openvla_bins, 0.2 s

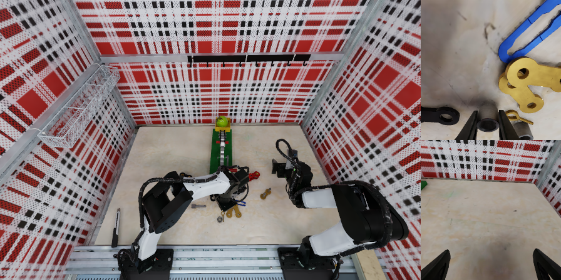R 371 105 826, 8 -50 86, 100 -1 -10, 93. L 57 302 766, -2 66 76, 50 66 -56, 22. Camera 806, -1 -64 -77

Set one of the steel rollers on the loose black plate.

128 128 128 128 128 128 255 114 118 132 128 142 144 19
